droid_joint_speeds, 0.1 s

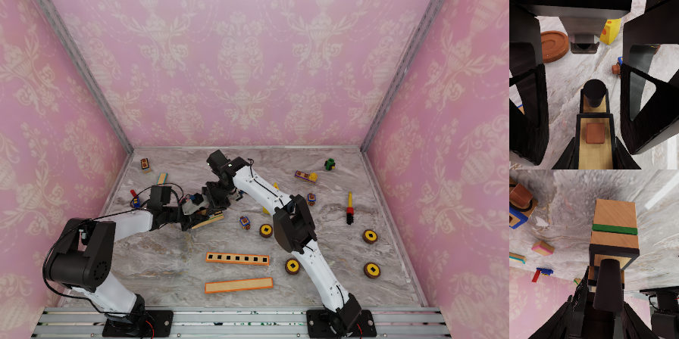R joints 42 141 135 -64 -33 110, 348 127 106, -15 59 -79, -90 -41 -13, 49. L joints -8 96 44 0 46 47, 341 137 67, 32 -77 -55, -94 -35 -5, 31. Camera -114 -57 872, 64 1 -77, 0 -100 -1

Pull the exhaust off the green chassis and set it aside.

[-0.06, 0.15, 0.06, -0.28, 0.04, -0.01, 0.46, -0.06, 0.02, 0.05, -0.27, -0.16, -0.06, 0.81]
